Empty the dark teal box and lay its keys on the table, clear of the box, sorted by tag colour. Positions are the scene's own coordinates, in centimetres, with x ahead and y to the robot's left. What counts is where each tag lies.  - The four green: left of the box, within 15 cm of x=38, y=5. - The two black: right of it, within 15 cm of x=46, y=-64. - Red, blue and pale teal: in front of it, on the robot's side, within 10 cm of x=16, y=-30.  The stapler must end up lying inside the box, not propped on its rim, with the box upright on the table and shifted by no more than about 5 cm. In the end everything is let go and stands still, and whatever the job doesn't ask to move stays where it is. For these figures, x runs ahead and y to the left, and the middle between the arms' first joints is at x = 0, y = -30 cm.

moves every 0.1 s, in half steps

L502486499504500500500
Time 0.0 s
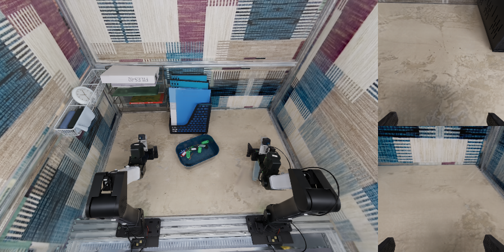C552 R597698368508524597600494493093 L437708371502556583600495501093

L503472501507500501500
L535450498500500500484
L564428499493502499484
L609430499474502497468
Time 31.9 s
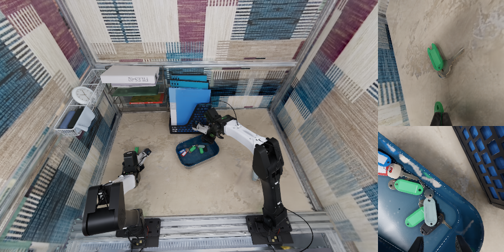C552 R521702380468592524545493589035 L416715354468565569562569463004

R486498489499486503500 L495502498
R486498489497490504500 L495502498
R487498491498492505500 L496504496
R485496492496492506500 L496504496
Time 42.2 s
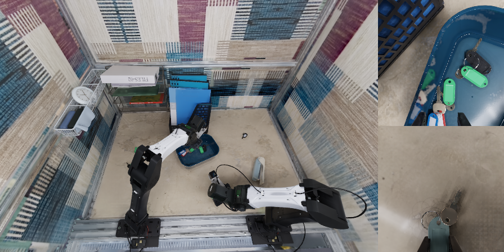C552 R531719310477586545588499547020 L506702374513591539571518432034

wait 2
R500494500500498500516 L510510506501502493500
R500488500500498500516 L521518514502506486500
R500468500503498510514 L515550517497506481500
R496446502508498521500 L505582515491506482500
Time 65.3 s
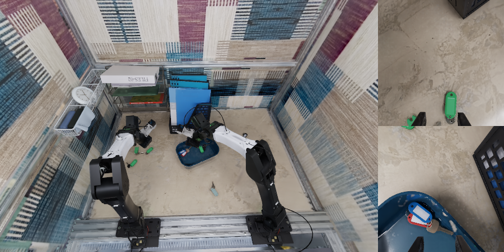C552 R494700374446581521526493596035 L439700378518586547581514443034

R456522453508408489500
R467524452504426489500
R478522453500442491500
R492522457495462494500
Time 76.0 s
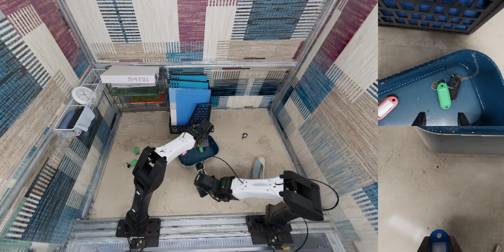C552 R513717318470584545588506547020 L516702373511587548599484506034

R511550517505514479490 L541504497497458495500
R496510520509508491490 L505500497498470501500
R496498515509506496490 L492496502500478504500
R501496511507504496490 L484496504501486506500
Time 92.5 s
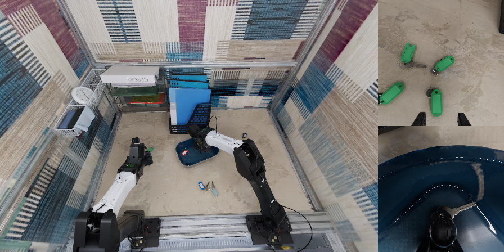C552 R522722376511594532595499469021 L437700352493574567596488524034

R496350502524500521490
R489326510529500526490
R487322511531500527490
R492356506525500523490
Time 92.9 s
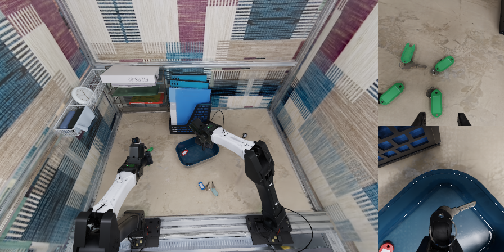C552 R522708376505592540595508469021 L437700352493574567596488524034

R496388504520500517490
R496418502513500513490
R496434502510498511490
R496436502510498511490
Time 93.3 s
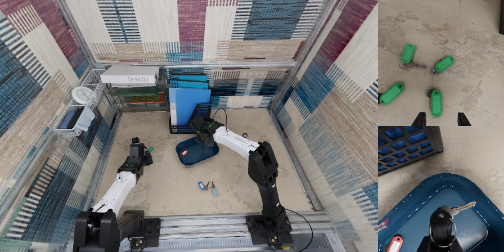C552 R522702376502590543594512469021 L437700352493574567596488524034

R495434503513498512490
R493434504513498512490
R493434504513498512490
R495440503510498511490
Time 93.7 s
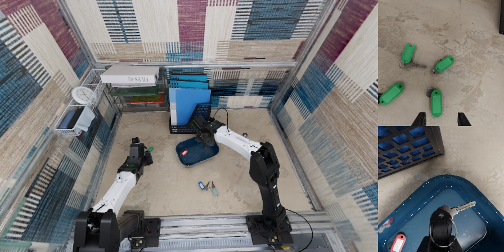C552 R522698376501589545594515470021 L437700352493574567596488524034

R495454503509498509490
R495476503504498504490
R495494503
R495502503
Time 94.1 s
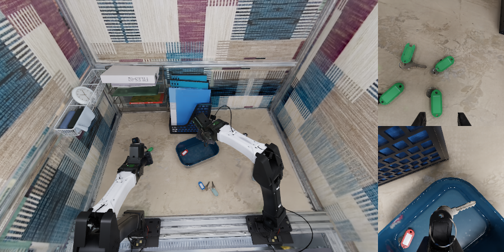C552 R521693377498588548594519470021 L437700352493574567596488524034

R497504504
R497504504
R499506503
R498508501
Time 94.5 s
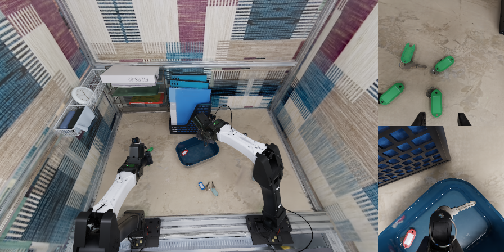C552 R521692377497588548594519471021 L437700352493574567596488524034

R500510500
R500510500
R500510500
R500510500
R515510499
R530510498
R570510496499496494490
R607500495503494492490
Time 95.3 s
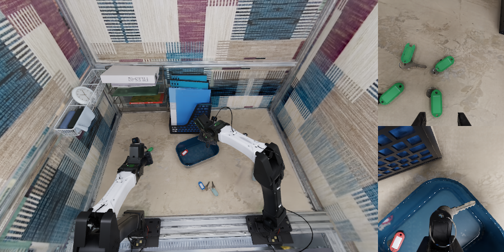C552 R527698376501590545595514471021 L437700352493574567596488524034

R638476498508492494490 L511500504498506501500
R648458504514488497490 L523500506496510504500
R648456506516484496490 L554502518488526508500
R648468504515480495490 L581496529487540513500
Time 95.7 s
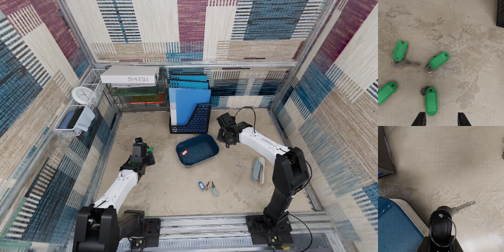C552 R554696375504589546595510472021 L442702353496577564598490518034

R641482501512478492490 L609490539482554518500
R637490501509478491490 L625490540479564521500
R625508500504478491490 L633496538474568524500
R616524500501476493490 L633502534471570526500
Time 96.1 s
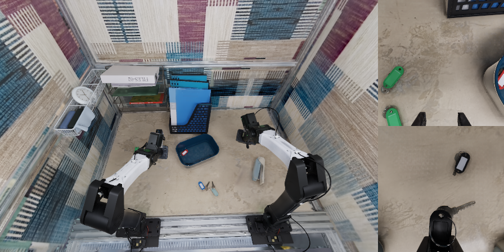C552 R579698375506589546597505476021 L463701362508582556599500487034

R591554499491478496490 L632506528469572527500
R569572499485478496490 L631508521467574528500
R537592502479482499490 L619508514468570525500
R518614496471484501490 L605510508470564524500
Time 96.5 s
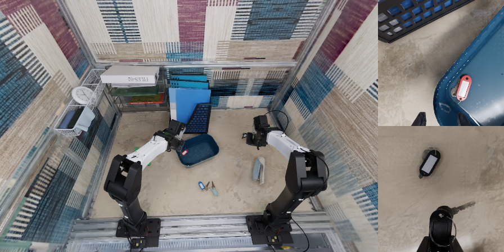C552 R593708375507592538598500482021 L485701370516590542588506453034

R502598495474490502490 L571510494474550520500
R498572496481494503490 L546510484477538516500
R497530504495496503490 L520510477481524512500
R498504510 L507506479487514509500
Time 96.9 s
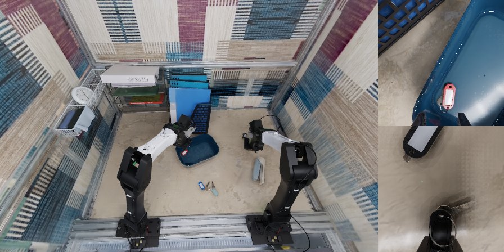C552 R592721373505596527599498486021 L493702371516593532578508438034

R498494510 L502506481489508505500
R499494507 L501504484491506504500
R501496506 L504502489493506504500
R500496504 L504500491495506503500
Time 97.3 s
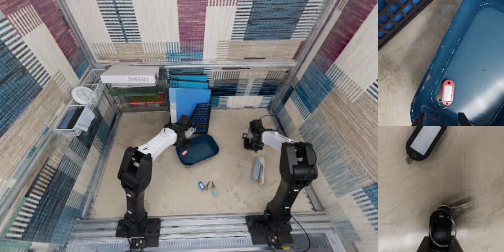C552 R592721374505596528599499486021 L492702370515594529577507437034

R500496504 L505500493496504502500
R499496503 L503500492
R498496501 L500502496
hold
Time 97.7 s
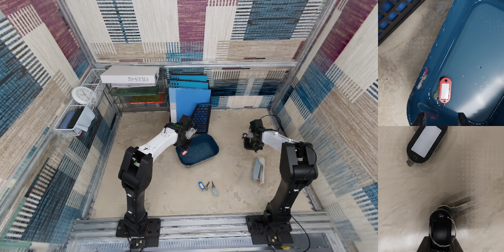C552 R592720374504596528599500486021 L493703369515595528576507435034

hold
hold
R500492500500502500515 L501512502498502501500
R500486500500502500515 L502524504495504503500
R500464500506502499513 L503554505490506507500
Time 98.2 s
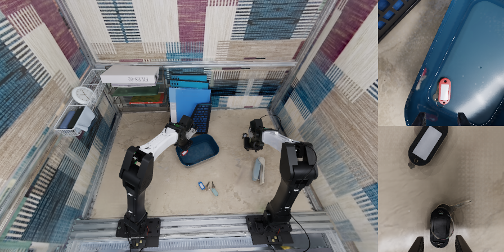C552 R592720375504596529599500486035 L493705369514596526575506434034

R501446497511502499500 L501578506485508510500
R500412496520502499500 L499582503483506511500
R499388494527500500500 L498574501485504510500
R499404489524500499500 L496552502489502505500
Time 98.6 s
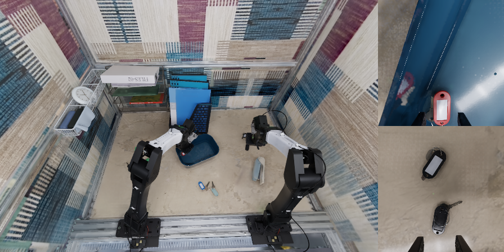C552 R592705377504591542599502487035 L493718369509598516573504431034

R501434484516502501500 L496536502493502504500
R501480479 L496524502
R501506479 L496520502496500502500
R502512481493502499500 L496516504
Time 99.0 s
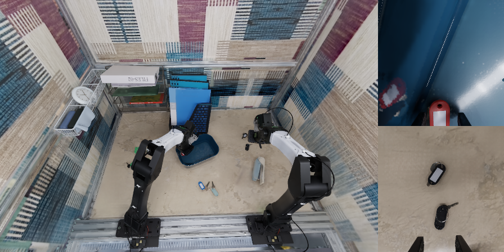C552 R592699377504588548599503487035 L494722369508599513572503430034

R500510482493502499500 L496516504
R501510484 L495514503
R501510484 L495510503
R500508487 L494510501
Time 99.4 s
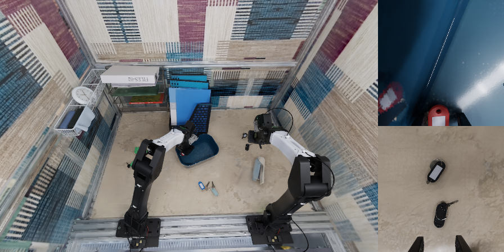C552 R592699376504589546599503487035 L494723369508599513572503430034

R499506489 L494508501
R499502494 L494508501
L494508501
L496508500
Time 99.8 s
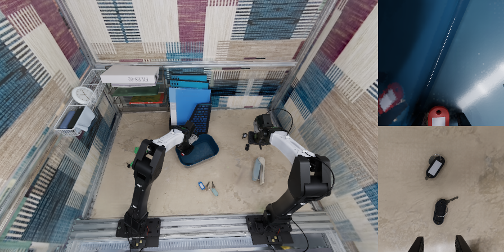C552 R592700375504589544599502486035 L494723369509599513572503430034

L496508497
L496508497
L496506497
L496508496
L496506496
L497506495
L497506495
L496506496
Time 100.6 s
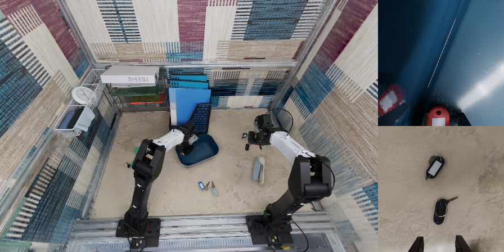C552 R592700375504589545599503486035 L494723369509599514572503430034

L496506496
L497506495
L497506495
L496504496496500502465
L496504496496500502465
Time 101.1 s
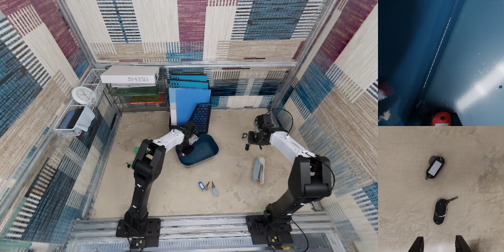C552 R592700375504589545599503486035 L495723369510599513571502430020

L493504499498498505481
L493504499498498505481
L493504499498498505481
L493488499501498502490
L494474501504498500490
L496434502513500496490
L496394502522500491490
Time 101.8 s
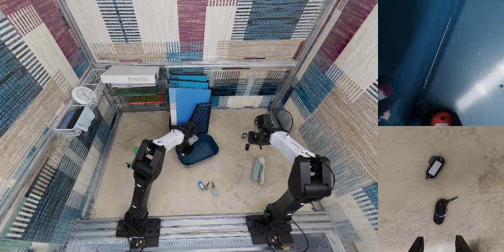C552 R592700375504589545599503486035 L494723368509599513571502430020

L499356503530500485490
L508320512538500479490
L515332517538500477490
L515364513530500480490
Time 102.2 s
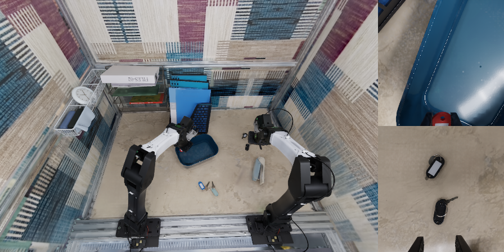C552 R592700375504589545599503486035 L493705368514596525572508431020

L513412507520500486490
L510440506513502489490
L510446506513500489490
L511446508513500489490
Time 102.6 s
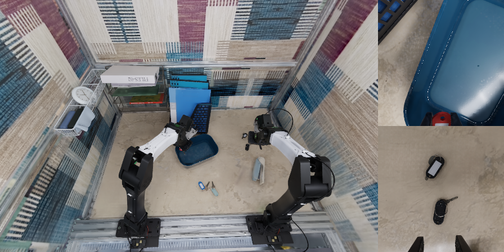C552 R592700375504589545599503486035 L493703368515595526572508431020

L513444507513502489490
L513444507513502489490
L513448507513502489490
L511456508511500490490
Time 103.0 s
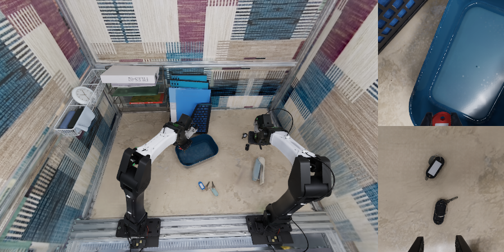C552 R592700375504589545599503486035 L493699368516594530572509431020

L509474509508500494490
L508490507
L508498507
L505500506
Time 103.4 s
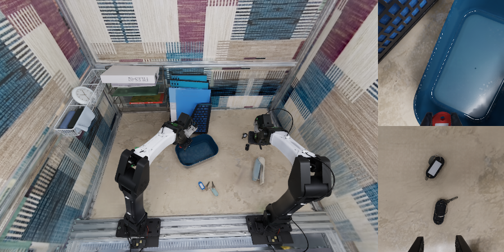C552 R592700375504589545599503486035 L493696369517593532572510432020

L504500504
L504502503
L503504501
L500504500
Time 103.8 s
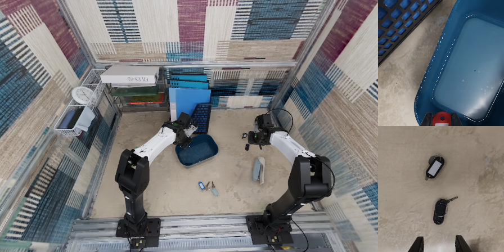C552 R592700375504589545599503486035 L494696370519593533573510432020

L500504500
L500504500
L500504500
L500504500
L500504500
L500504500
L500504500
L501504484497498499490
L501506470496496497490
L504506428494490492490
L507502389494486487490
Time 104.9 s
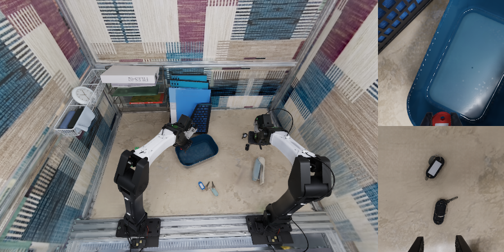C552 R592700375504589545599503486035 L494698367518593531574508434020

L515488356496480482490
L519478350497474477490
R503502487498502501500 L518484348496470475490
R504502476495504503500 L512494349495466476490
